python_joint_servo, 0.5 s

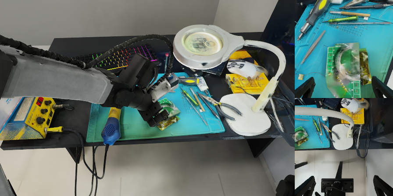R joints -22 62 91 -93 -10 -20, 185 -352 316, 48 -1 -88, 0 -100 1, 93. L joints -47 106 63 -8 2 17, 315 -34 66, 41 -48 -78, -87 -47 -17, 93. Camera -84 10 551, 67 -2 -74, -4 -100 0
right.servo_j([-0.378, 1.083, 1.593, -1.616, -0.174, -0.345])
right.gripper.move(0.093)
left.servo_j([-0.815, 1.853, 1.101, -0.139, 0.026, 0.305])
left.gripper.move(0.093)

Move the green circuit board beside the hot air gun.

left.servo_j([-0.779, 1.946, 1.163, -0.185, 0.083, 0.328])
